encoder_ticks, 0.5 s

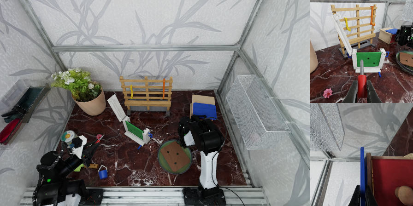R joints 15 119 39 73 70 93, 409 -364 117, 56 -83 -2, -5 0 -100, 6. L joints 10 8 23 -31 43 11, 185 217 231, 80 -56 -21, -58 -82 0, 12. Camera -111 -71 898, 63 1 -78, 0 -100 -1
2217,3397,2489,2884,2840,3107,6,2156,2144,2309,1691,2536,2173,12

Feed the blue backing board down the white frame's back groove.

2304,3188,2320,2998,2784,2842,0,2156,2144,2309,1691,2536,2173,0
